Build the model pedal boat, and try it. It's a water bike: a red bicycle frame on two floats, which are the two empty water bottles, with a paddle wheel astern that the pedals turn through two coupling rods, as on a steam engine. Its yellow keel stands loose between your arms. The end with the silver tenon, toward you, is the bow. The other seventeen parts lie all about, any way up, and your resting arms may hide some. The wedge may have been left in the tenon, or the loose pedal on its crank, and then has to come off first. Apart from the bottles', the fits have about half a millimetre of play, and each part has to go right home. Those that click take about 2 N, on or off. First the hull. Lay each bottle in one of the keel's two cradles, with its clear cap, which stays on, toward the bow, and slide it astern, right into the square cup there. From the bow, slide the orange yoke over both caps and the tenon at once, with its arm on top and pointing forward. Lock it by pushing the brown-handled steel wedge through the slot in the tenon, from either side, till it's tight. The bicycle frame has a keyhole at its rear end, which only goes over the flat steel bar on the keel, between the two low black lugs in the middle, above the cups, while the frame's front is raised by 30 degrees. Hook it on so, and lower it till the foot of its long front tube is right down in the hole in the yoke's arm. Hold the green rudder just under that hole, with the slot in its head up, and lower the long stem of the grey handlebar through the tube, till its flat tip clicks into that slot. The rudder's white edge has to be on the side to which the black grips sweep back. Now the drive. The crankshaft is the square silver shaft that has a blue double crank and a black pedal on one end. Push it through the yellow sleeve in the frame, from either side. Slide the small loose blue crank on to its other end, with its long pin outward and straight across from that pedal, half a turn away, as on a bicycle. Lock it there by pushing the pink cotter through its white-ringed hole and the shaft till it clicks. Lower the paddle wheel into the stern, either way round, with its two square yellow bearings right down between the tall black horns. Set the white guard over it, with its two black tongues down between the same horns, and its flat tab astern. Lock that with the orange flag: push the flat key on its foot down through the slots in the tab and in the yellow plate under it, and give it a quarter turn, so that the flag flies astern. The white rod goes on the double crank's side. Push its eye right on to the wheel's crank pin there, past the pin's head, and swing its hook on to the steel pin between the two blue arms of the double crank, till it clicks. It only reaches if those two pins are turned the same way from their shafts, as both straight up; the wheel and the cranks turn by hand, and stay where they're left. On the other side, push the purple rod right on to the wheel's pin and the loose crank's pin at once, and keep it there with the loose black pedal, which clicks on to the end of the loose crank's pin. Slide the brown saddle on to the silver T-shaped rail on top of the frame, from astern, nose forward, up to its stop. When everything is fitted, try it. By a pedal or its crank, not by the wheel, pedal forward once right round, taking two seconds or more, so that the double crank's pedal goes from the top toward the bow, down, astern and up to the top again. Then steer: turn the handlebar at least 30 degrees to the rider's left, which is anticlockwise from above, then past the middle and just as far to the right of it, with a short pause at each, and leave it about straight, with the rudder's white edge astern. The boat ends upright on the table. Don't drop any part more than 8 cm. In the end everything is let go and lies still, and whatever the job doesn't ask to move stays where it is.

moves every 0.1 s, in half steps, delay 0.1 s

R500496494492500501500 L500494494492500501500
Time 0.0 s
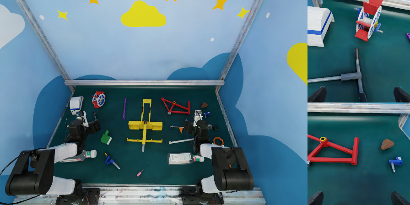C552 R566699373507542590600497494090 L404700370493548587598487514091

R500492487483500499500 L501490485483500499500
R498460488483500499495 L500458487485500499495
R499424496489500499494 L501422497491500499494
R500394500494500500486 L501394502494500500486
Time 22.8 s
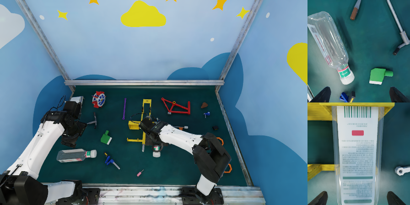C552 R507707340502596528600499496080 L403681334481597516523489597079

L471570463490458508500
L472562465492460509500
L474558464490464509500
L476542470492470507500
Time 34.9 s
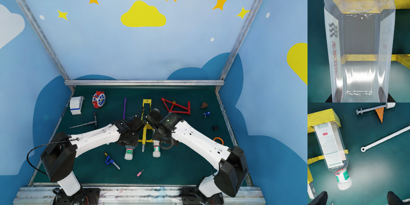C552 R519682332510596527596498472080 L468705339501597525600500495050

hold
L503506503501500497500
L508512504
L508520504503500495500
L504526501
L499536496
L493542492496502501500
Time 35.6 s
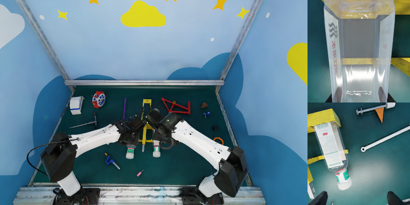C552 R519682332510596527596498472080 L470705341504596528600497495050

L491536492494500502500
L491530497493500504500
L493528498493502504500
L494526500493502504500
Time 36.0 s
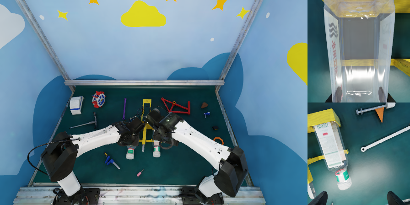C552 R519682332510596527596498472080 L470707341504596528600497495050

L496520506494502502500
L497516511
L499514517
L502512518
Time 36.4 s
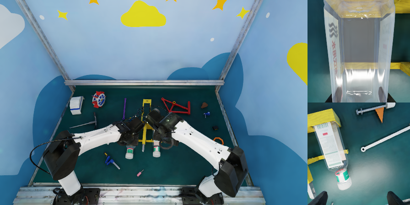C552 R519682332510596527596498472080 L468709342502596527600499496050

L502512514
L503512516
L505510515
L506510519
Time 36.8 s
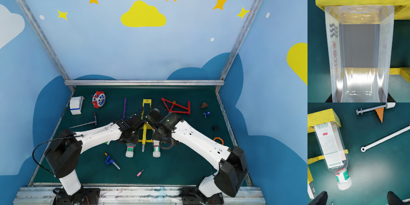C552 R519682332510596527596498472080 L468709345503596526600499495050

L504508513
L502510508
L500512500
L501512497
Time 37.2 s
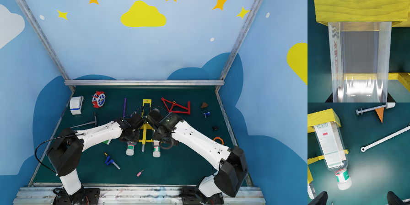C552 R519682332510596527596498472080 L469709347503596527600498495050

L501512497
L501512497
L501512497
L501508497
L502506499
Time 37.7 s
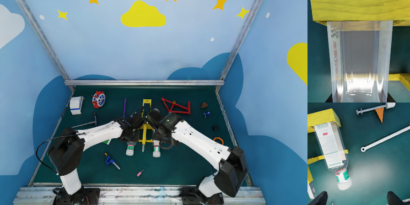C552 R519682332510596527596498472080 L469710347503597526600499495050

hold
hold
hold
hold
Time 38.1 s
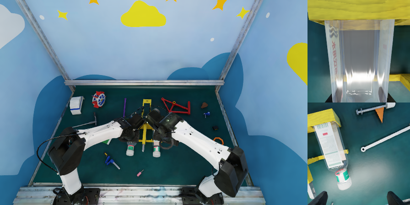C552 R519682332510596527596498472080 L469710347503597525600498495050

hold
R521506508503516497500 L499500498
R543512515508532493500
R565518519509546489500 L499500498501500502531
R577524517510552486500 L497502497499500503531
R580524514511552484491 L496496495499500503517
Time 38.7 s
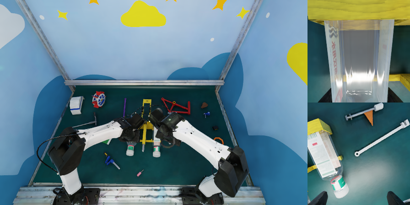C552 R525683335516595527591497459080 L469710347503597525600498495071

R583524511511552484491 L493492492
R583520509513552483487 L494484489
R584518506513554483492 L492476488497498503500
R585516502515554482489 L491464486
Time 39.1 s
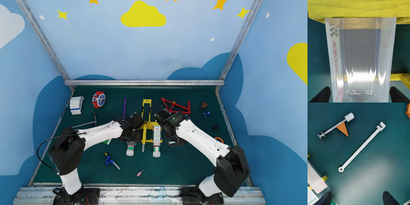C552 R537687336530592525577492437066 L468710346502597524600499495080

R588516499515552480493 L493456485
R588516492517552480489 L482442491503496501500
R587514490516550478493 L472430499507494502500
R586514487518550477489 L455424517513488500500
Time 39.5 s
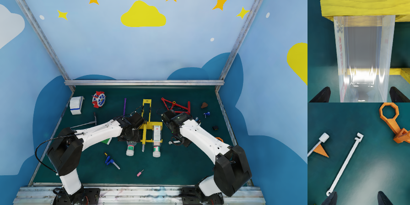C552 R549690336543588521558491419052 L468707345501597523600500495080

R585512485518550477493 L440426530515486499500
R563506488513536481500 L444446527513486502500
R557504488513532483495 L437458531514484504489
R558504483513530481495 L431464533518482503489
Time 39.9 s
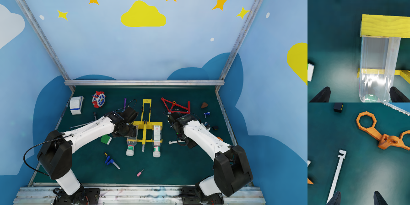C552 R560692335553583516538494408043 L461699350502596527600498502078

R560506478510532480500 L428468532517482501493
R560504478510532480500 L413474530520478502491
R558504477510530480500 L409484523518476505491
R563506473508530479500 L404490521516476505495
